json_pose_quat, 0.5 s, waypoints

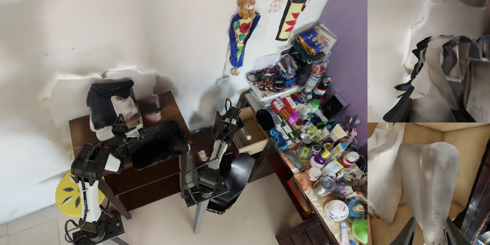R 388 -711 227, 3 -63 -78, 6 -77 63, 38. L 440 10 664, 94 -32 13, 12 -4 -99, 42. Camera -297 -27 1678, 50 -20 -84, -36 -93 0
{"right": {"position": [0.388, -0.711, 0.227], "rotation": [0.335, 0.942, 0.032, 0.006], "gripper": 0.038}, "left": {"position": [0.440, 0.010, 0.664], "rotation": [0.439, -0.385, 0.537, -0.609], "gripper": 0.042}}

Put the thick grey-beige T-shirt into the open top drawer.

{"right": {"position": [0.387, -0.709, 0.224], "rotation": [0.331, 0.943, 0.031, 0.004], "gripper": 0.000}, "left": {"rotation": [0.442, -0.386, 0.534, -0.608], "gripper": 0.000}}
